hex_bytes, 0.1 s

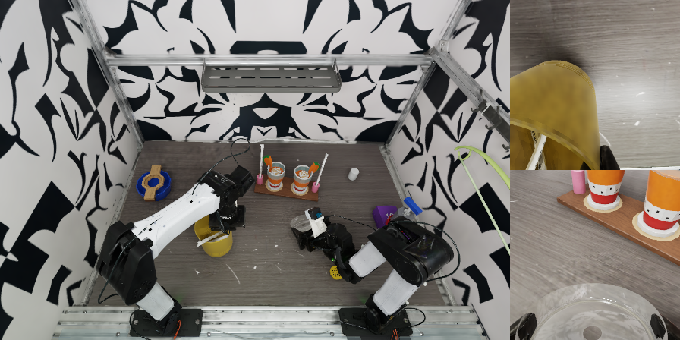R 185 849 452, -46 42 78, 86 -1 51, 86. L -68 744 384, 3 100 8, 100 -3 -2, 4. Camera 883, 1 77 64, 100 -1 0

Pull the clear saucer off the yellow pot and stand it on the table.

8008008008008008001BC80180B81A7FD808800FFF
